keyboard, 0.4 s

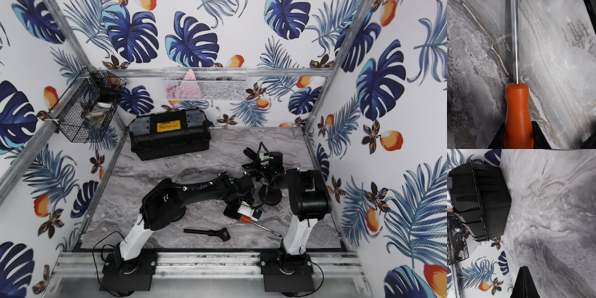R 104 814 540, -73 42 54, 33 91 -27, 0. L 71 867 310, 28 94 -17, -45 -3 -89, 27. Camera 894, 0 78 63, 100 0 0

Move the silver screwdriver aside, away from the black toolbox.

L> s1 z22
